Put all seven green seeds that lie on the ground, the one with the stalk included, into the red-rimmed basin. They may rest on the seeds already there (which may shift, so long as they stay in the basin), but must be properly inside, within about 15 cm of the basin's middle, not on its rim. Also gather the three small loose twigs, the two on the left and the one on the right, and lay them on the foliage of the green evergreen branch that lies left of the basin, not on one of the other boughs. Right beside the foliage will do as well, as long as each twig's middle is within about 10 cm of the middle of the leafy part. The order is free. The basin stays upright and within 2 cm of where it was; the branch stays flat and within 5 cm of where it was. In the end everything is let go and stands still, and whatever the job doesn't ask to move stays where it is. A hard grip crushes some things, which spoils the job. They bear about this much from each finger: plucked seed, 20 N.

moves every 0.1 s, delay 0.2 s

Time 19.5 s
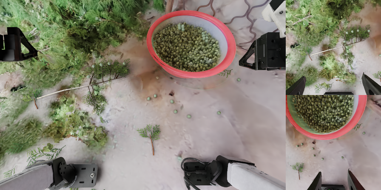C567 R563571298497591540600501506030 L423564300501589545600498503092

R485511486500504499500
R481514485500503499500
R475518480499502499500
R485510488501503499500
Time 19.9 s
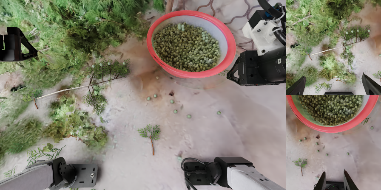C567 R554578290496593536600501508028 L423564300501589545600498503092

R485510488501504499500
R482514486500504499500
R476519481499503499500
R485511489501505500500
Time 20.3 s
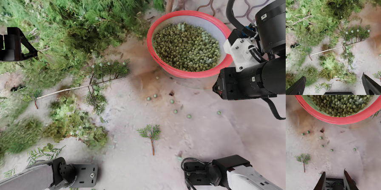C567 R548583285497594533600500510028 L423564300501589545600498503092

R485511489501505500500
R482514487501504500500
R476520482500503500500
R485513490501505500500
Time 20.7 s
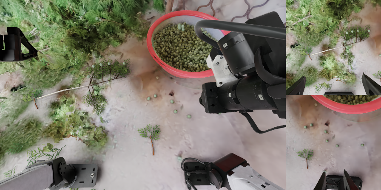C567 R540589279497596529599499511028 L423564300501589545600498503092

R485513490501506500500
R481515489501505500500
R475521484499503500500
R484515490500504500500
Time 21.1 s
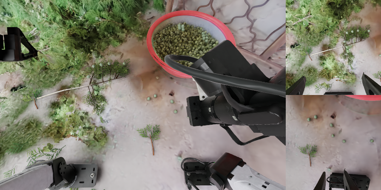C567 R534595273498596527599499512028 L423564300501589545600498503092

R484516490500505500500
R480519488500504501500
R475524484499503500500
R484517490499504500500
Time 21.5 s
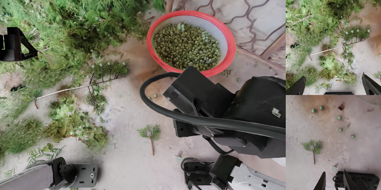C567 R527601268498597524599499513028 L423564300501589545600498503092

R484517490499504500500
R480520488499503501500
R476527483498501500500
R484519488
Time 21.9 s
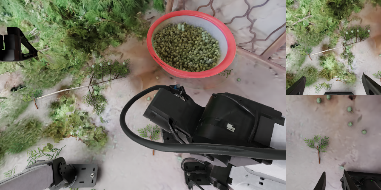C567 R520608263498598521599499513028 L423564300501589545600498503092

R485520488498503500500
R483521488498502501500
R483524486
R486521487497501500500
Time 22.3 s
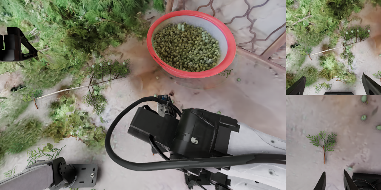C567 R514616259499598519599498514028 L423564300501589545600498503092

R490514491
R492513494
R494512495
R495512495
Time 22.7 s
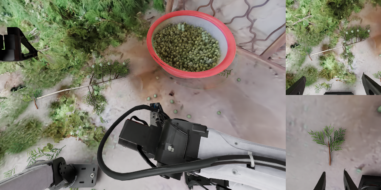C567 R510622256500599516599498513028 L423564300501589545600498503092

R496511496
R495510497
R496509497
R496509496
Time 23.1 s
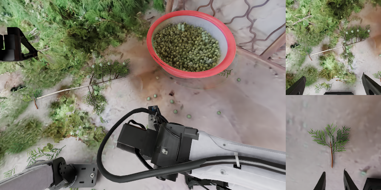C567 R510625255500599516599498513028 L423564300501589545600498503092

R496508497
R497505498
R498503498
R498501498
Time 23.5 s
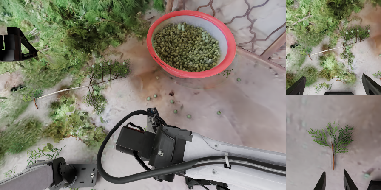C567 R509628255500599516599498513028 L423564300501589545600498503092

R498501499
R497501499
R497501499
R498501499
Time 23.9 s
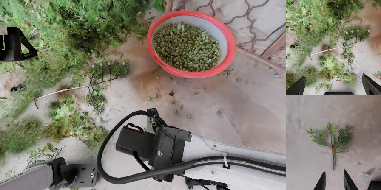C567 R509628255500599516599498513028 L423564300501589545600498503092

hold
hold
hold
hold
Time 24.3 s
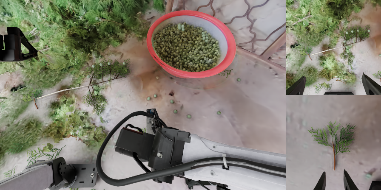C567 R508628254499599516599499513028 L423564300501589545600498503092

R500505500
R500510499
R502517498500499500500
R502521498
R503522499
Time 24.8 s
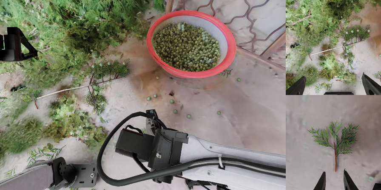C567 R508632254498599516599500513028 L423564300501589545600498503092

R503521499
R502515499
R502509499
R501504500
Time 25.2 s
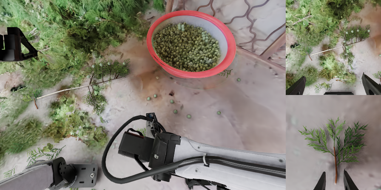C567 R508638254498599516599499513028 L423564300501589545600498503092

R501503500
R501503500500499499495
R501503500500499499495
R502503500500499499492
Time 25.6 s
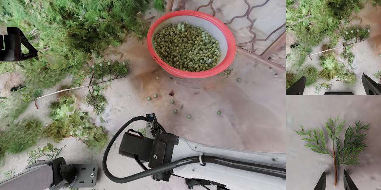C567 R508639254498599516599500514024 L423564300501589545600498503092

R502503500500499499492
R503503499499499498492
R503503499499499498492
R503503499499499498494
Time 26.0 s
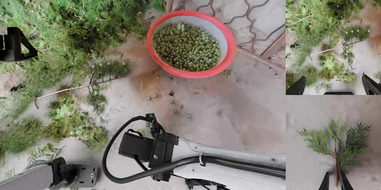C567 R508639254497599517599501514015 L423564300501589545600498503092

R504503499499499498495
R505503499499499497495
R506502499500499497495
R506502500500499497500
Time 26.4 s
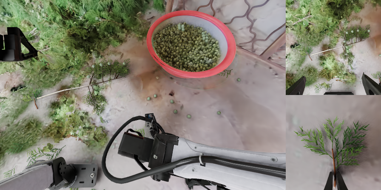C567 R506639254495599516599502514003 L423564300501589545600498503092

R506502500500500497500
R506502500
R506502500
R505493500500499497506
R506484500
R503464500
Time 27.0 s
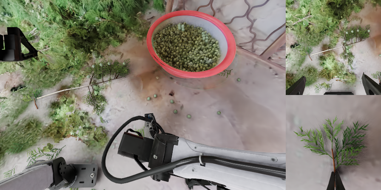C567 R507639254496599516599501514000 L423564300501589545600498503092

R492443503501500504500
R479449507503500510500
R476466507504500512500
R486482505502500507500
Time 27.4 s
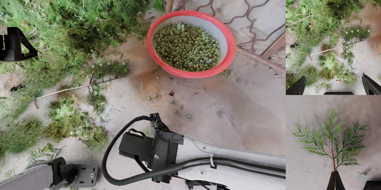C567 R511629253504599514599494514000 L423564300501589545600498503092

R490486504502500505500
R489486504502500505500
R488486504502500506500
R490488504502500505500
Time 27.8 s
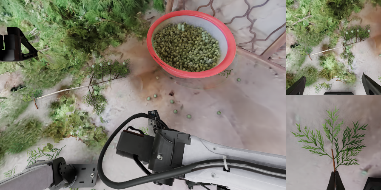C567 R510628253503599514599495514000 L423564300501589545600498503092

R494491503501500504500
R497495502
R499498501
hold
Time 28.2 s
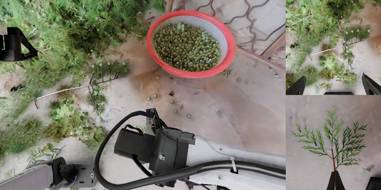C567 R508625254498599516599500514000 L423564300501589545600498503092

hold
R498488504500499500500
R496477507500498500500
R484468522501494501500
R476465536501491501500
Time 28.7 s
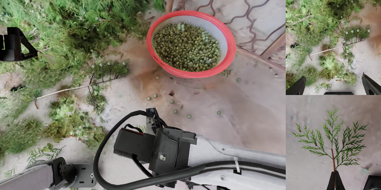C567 R508621254499599515599498515000 L423564300501589545600498503092

R474476540500489500500
R476489537499488498500
R480496533498487497500
R479499532497488497500
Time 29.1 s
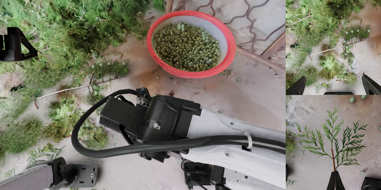C567 R499609269495598518598501522000 L423564300501589545600498503092

R478501533497488498500
R477503533497488498500
R477506533497489498500
R477508533497489498500
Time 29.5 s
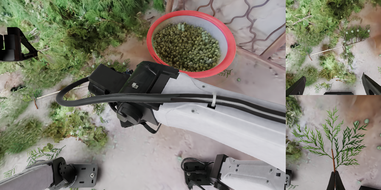C567 R492607279495598518595500530000 L423564300501589545600498503092

R477510533496489499500
R477512533496489499500
R477514533496489499500
R476516532497489499500
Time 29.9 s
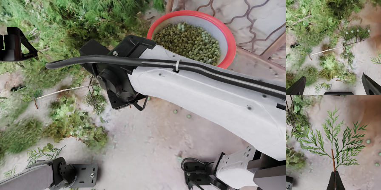C567 R485607292493598517592499539000 L423564300501589545600498503092

R477519532497490499500
R477522532496490499500
R478524532496490499500
R479528530496490499500
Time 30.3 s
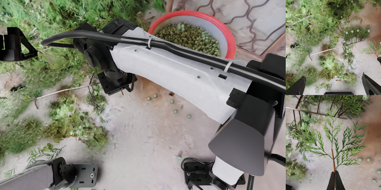C567 R476610306492598517588499548000 L423564300501589545600498503092

R482531525496491499500
R485531520496492499500
R488528515496493499500
R492523510496495499500
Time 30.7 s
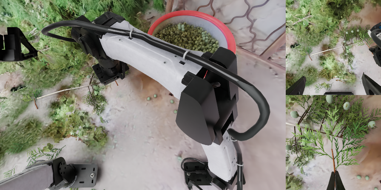C567 R470616315492598517584498554000 L423564300501589545600498503092

R495523506496496500500
R496523503496498500500
R497525503496499500500
R496526503496499500500
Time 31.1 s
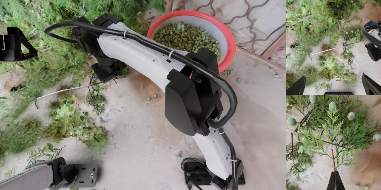C567 R469619317492598516581497558000 L423564300501589545600498503092

R496525502496499500500
R497524502496500500500
R497524502497500501500
R497523502497500501500
